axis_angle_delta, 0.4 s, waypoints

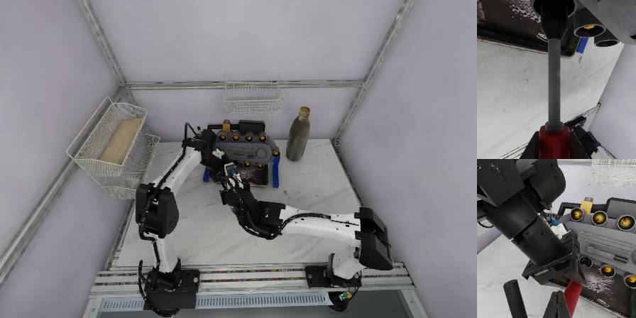R 280 85 295, 92 31 -22, 32 -95 2, 0. L 367 76 193, 4 -63 -78, 21 -75 62, 24. Camera -118 58 881, 64 -1 -77, -2 -100 0

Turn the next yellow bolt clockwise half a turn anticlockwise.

right position: -1.9 6.0 -5.0; rotation: 0.33 -0.24 0.91 1.6
left position: 1.6 -0.2 -0.4; rotation: 0.03 -0.99 0.16 3.2; gripper: 0.0
